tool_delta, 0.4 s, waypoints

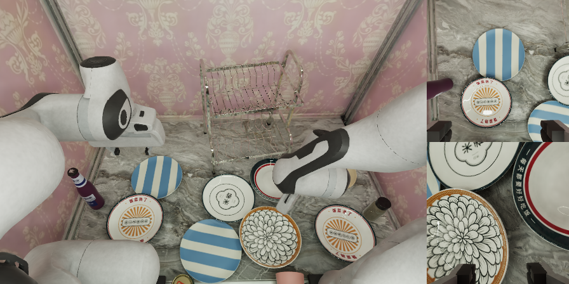R 245 767 382, -16 97 -19, 62 25 75, 44. L -236 568 442, 0 100 -4, 100 0 1, 78. Camera 871, -1 77 64, 100 1 0

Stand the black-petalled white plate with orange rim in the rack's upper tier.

R499503507500500500502
